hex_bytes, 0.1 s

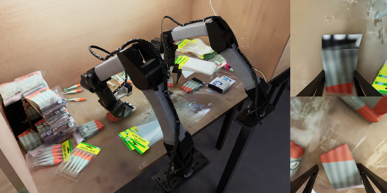R 118 690 945, -1 98 -19, -98 3 20, 93. L -126 683 698, 24 94 23, 69 0 -73, 59. Camera 705, 0 65 76, 100 1 0

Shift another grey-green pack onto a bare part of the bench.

8008008008008008000007FB8057F9800800800796
